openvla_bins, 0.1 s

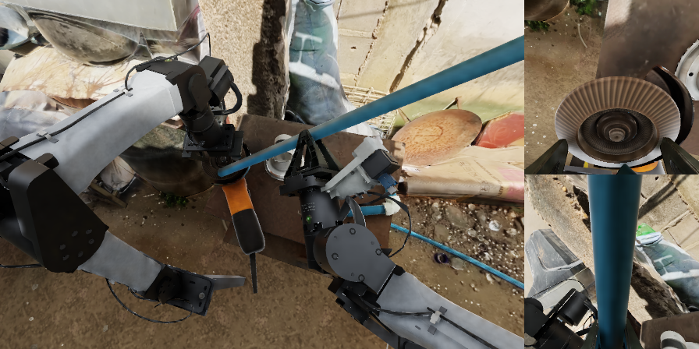R 75 -57 382, -9 -96 27, 77 11 63, 20. L -102 -43 587, 12 42 90, 99 0 -13, 86. Camera 615, -13 -39 -91

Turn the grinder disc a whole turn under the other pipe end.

128 128 128 128 128 128 0 129 125 126 129 126 120 239
